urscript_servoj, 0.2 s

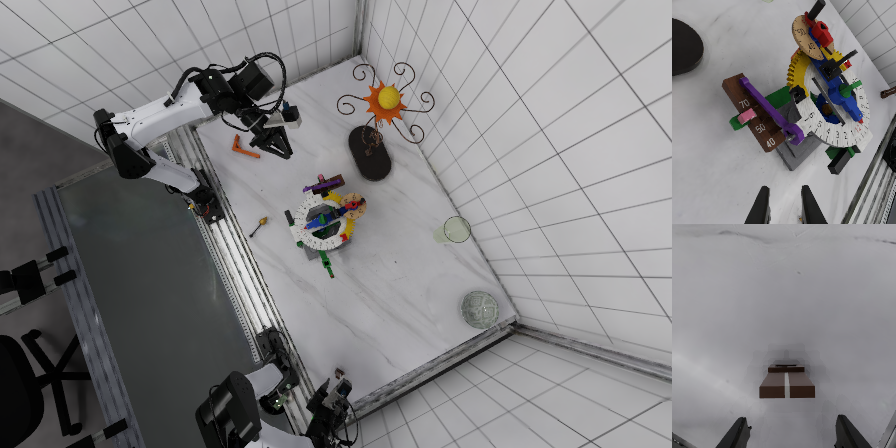R joints -70 77 42 -58 -29 -100, 138 -448 56, 43 23 -87, 48 -87 1, 54. L joints 7 83 77 -63 50 26, 322 211 240, 31 -73 -61, -59 -65 48, 20. Camera 297 -149 976, 8 16 -98, 89 -45 0
servoj([-1.2273, 1.3521, 0.7388, -1.0193, -0.5083, -1.7475]) # right
rq_move(116) # right
servoj([0.1148, 1.4553, 1.3489, -1.0915, 0.8683, 0.4490]) # left
rq_move(205) # left

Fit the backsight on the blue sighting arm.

servoj([-1.1978, 1.3658, 0.7053, -0.9460, -0.5191, -1.7156]) # right
